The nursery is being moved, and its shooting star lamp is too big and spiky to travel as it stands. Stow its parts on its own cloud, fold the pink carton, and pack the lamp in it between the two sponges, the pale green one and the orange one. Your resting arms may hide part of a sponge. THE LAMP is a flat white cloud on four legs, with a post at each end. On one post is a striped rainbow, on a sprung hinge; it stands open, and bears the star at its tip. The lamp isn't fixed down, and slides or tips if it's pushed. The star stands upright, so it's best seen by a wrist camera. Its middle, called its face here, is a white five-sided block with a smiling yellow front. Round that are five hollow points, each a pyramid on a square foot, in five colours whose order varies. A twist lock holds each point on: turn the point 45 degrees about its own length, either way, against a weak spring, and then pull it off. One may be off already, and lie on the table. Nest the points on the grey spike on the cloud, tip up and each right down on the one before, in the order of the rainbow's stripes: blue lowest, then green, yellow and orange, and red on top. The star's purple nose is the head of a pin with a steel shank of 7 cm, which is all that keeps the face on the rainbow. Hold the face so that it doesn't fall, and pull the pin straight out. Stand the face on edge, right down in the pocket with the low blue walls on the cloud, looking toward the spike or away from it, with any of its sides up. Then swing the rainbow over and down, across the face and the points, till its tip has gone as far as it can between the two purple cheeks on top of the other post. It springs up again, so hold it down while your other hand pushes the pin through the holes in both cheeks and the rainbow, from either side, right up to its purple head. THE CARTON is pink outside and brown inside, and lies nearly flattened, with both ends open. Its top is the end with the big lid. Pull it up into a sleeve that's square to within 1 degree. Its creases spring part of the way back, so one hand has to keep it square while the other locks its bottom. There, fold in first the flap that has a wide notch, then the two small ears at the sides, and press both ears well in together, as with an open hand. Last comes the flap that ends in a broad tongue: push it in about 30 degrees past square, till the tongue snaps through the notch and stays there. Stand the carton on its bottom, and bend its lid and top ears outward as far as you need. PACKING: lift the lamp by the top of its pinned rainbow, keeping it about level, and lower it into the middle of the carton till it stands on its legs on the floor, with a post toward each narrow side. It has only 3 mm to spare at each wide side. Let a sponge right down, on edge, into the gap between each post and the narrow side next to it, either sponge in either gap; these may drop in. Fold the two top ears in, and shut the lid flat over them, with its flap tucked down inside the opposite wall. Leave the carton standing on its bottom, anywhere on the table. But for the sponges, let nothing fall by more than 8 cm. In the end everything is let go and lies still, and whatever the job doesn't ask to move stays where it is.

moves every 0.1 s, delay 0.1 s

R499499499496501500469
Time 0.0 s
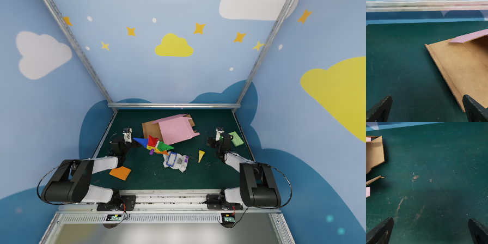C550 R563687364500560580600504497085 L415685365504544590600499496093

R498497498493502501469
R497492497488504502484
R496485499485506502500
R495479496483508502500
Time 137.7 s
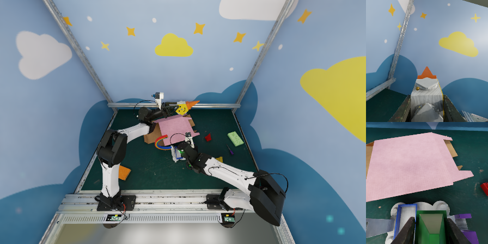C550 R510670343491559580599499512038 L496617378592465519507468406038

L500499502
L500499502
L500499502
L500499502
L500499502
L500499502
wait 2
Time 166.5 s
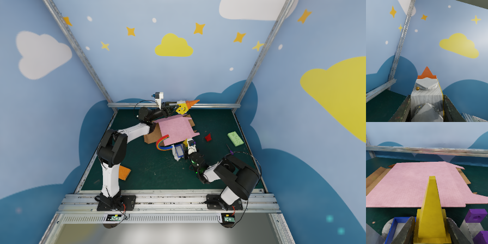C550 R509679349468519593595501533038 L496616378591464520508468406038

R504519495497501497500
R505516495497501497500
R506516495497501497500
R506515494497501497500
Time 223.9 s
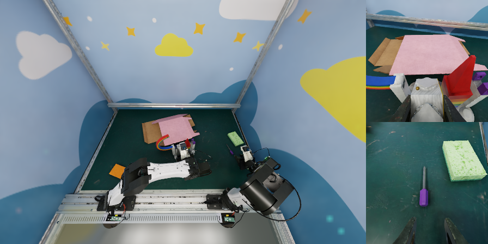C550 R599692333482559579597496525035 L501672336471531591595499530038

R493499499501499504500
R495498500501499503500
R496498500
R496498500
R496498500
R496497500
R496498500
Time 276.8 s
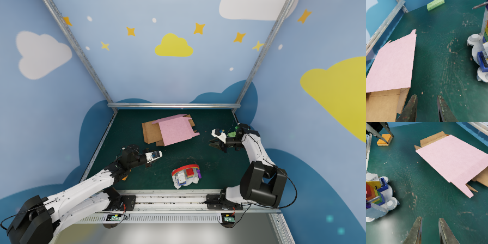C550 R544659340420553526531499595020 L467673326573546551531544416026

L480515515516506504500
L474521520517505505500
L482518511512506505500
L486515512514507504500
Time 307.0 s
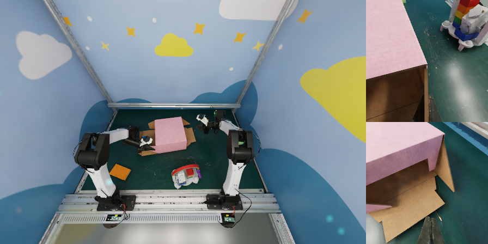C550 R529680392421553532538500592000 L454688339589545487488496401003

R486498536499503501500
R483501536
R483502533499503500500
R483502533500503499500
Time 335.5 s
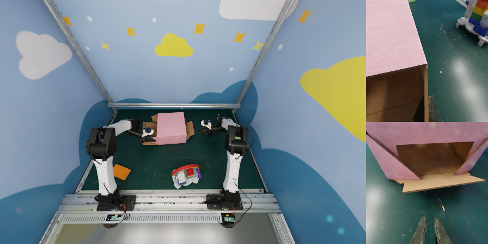C550 R535693386410542513511492599010 L453687356588546488487500401003

R470507494502497507500 L500505499499500504498
R464505492500497506500 L500505499499500504498
R467492493499498506500 L500505499499500504498
R473476496501499507500 L500505499499500504498
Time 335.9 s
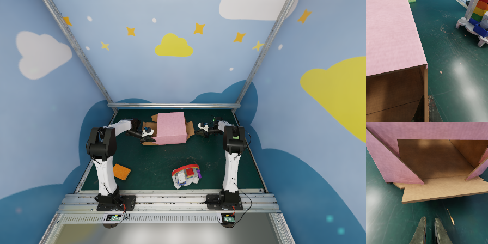C550 R527698383408539510508492599010 L453687357588546488487499401003

R476461498502500509500 L500505499499500504498
R474451497503500510500 L500505499499500504498
R469449497503500511500 L501505499499500504498
R463451495503499512500 L502504499500500503498
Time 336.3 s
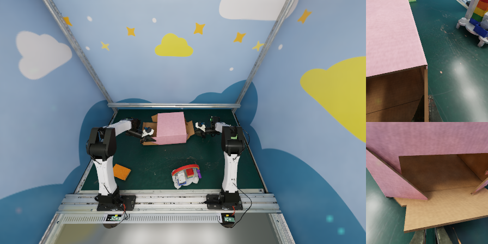C550 R522693383407535513512494599010 L453688357587547488488498401003

R452452492504497511500 L504504499
R447452491505495511500 L505502498
R447459491505495509500 L506501498
R450467491505495508500 L507501497
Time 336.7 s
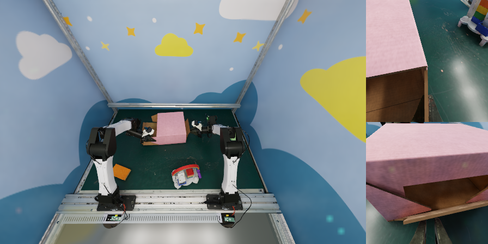C550 R512688383406531514513495599010 L453688357587548489489497401003

R460471491505496507500 L507501497
R465476492505496506500 L508501497502502501498
R466478490505496505500 L509501497502503501498
R464480488505495504500 L509501497502503501498
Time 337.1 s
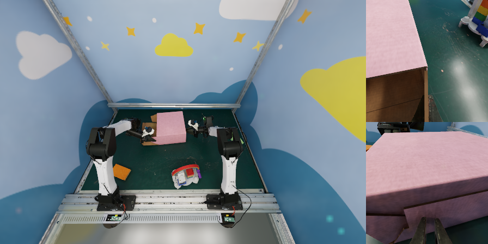C550 R507687384405528517516495599010 L453688357587548489490496401003

R462483484505494504500 L510501497502503501498
R463483482504492504500 L510501497503503500498
R462483478504491504500 L510501497503503500498
R461483475503490504500 L511501497503503500498
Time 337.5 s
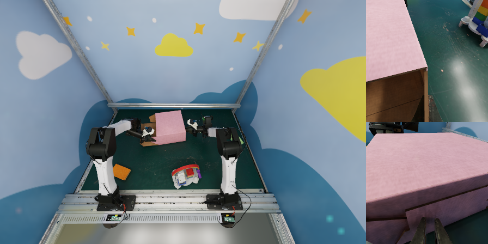C550 R506687386406528520519493598010 L453688357587549489490495401003

R460483472502490504500 L512501497503503500498
R458483470502489504500 L512501498503503500498
R457483469502489504500 L513501498503503500498
R457483469502488504500 L513501498503504499498
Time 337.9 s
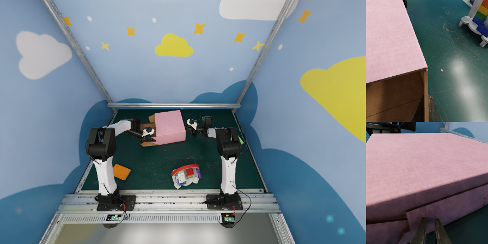C550 R505687386407527523521492597009 L453688357586549489491495401003

R459483469502487504500 L513501498503504499498
R460483468501487504500 L513501498503504499498
R461483468501486504500 L513501498504504499498
R461483468501486504500 L513501498504504499498
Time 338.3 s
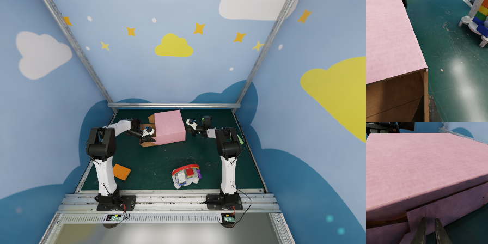C550 R504687386407528523522492597009 L453688357586549489491494401003

R461483468501486504500 L513501498504504499498
R461483468501486504500 L513501498504504499498
R461483468501486504500 L513501498504504499498
R461483468501486504500 L513501498504504499498
R461483468501486504500 L513501498504504499498
R461483468501486504500 L513501497505504499498
R461483468501486504500 L513501497507504500498
R460483467501486504500 L513501496508504500498
R459483466501486504500 L514501496510504501498
R457483464501486504500 L515501498511504500498
R456483462501485505500 L515501500511504500498
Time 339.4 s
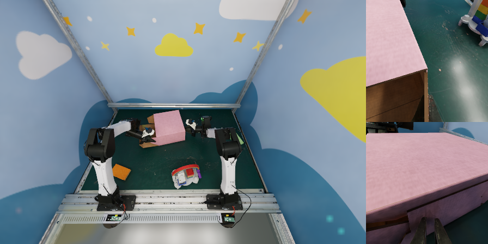C550 R503687386407528523521491597009 L453688355585551490491495401003

R455483459500485505500 L516501503510504499498
R454483457500484505500 L517500505510505499498
R454483457499484505500 L517500506510505499498
R452483455499483506500 L517500506510505499498
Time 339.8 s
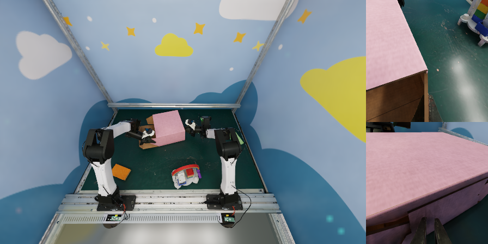C550 R503687386407528525523490597009 L453688354585552490492495400003

R450483453499482506500 L518500506510505498498
R450483453499481506500 L519500507510505498498
R450483452499480506500 L519500507510505498498
R450482451499480506500 L520500507510505498498
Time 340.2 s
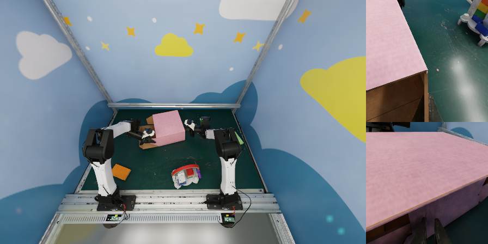C550 R502687386408529526524490597009 L453688354585552490492495400003

R451482451499480506500 L520500507510505498498
R451482451499480507500 L520500507510505498498
R451482451499480507500 L520500507510505498498
R451482451499480507500 L520500507510505498498
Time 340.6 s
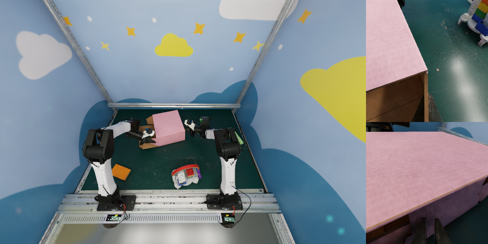C550 R502687386408529526524490596009 L453688354585552490492495400003

R451482451499480507500 L520500507510505497498
R451482451499479506500 L520500507510505497498
R451482451499479506500 L520500507510505497498
R451482451499479506500 L520500507510505497498
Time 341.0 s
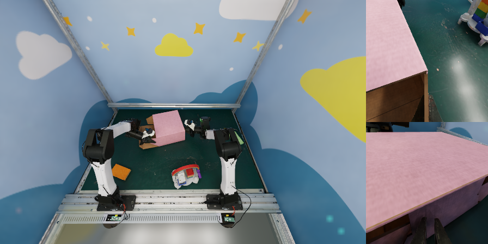C550 R502687386408528527525490596009 L453688354585553490492495400003

R450483449498479506500 L520499509513505497498
R450482450498479506500 L520499509513505497498
R451482449498478507500 L521498510515505497498
R455482449497479507500 L521496513518506496498
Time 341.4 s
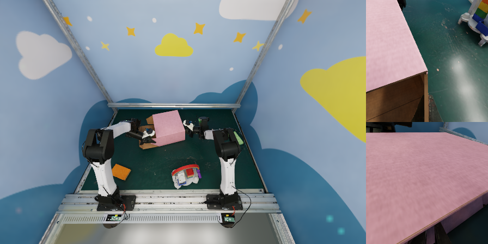C550 R497687383407528522520490597009 L454688354584553491492495400003

R459483450497479507500 L521494515520506496498
R464485453496481507500 L520492517521506495498
R463485451496481507500 L520490518523506494498
R463486453496482506500 L519490518522506494498
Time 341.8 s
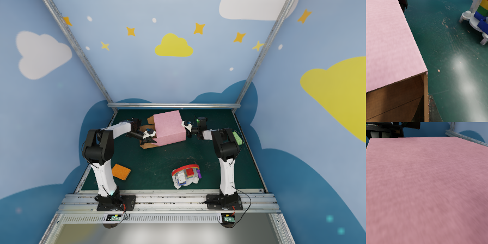C550 R495686381406527519518491598009 L454688354583554492491498400003

R463485453496481506500 L519489519522506493498
R463485452497481507500 L519488521523506493498
R462485451496481507500 L519488521524506493498
R461485449496480507500 L519488521524506493498
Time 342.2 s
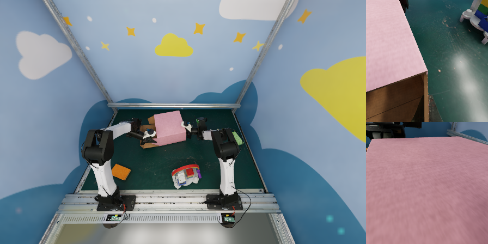C550 R494687380405527518517493598009 L454688354583555492491500400003

R462484453497481506500 L519487521524506493498
R463483456498482506500 L519487521524506493498
R463483457499483506500 L519487521524506493498
R464482459499483506500 L519487521524506494498
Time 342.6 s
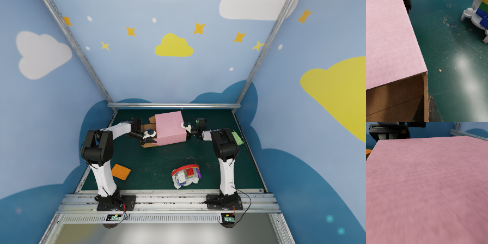C550 R494687378405527515515495599009 L454688355583555494491502400003

R464483459499483506500 L519487521524507494498
R465482461500484506500 L519487520523507494498
R465482461500484505500 L519487519522507493498
R465482461500484505500 L519487519522507493498
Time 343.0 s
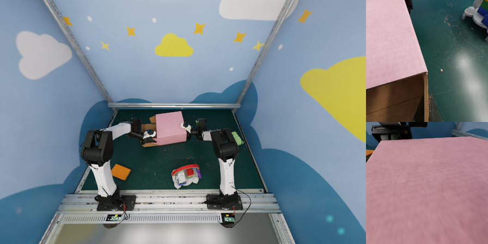C550 R493687378405526515514496599009 L454688355583555494491503400003

R465482461500484505500 L519487519522507493498
R465482461500484505500 L519487519522507493498
R465482461500484505500 L519487519522507493498
R465482461500484505500 L519487519522507494498
R476486472500489504500 L515489516517505495498
R487491482500493503500 L511492513511504496498
R496495491500497502500 L507495510506503497498
R506499500500501500500 L504497506500501498498
R505499499 L504497506500501497498
R510497500500502501500 L502499502499501497498
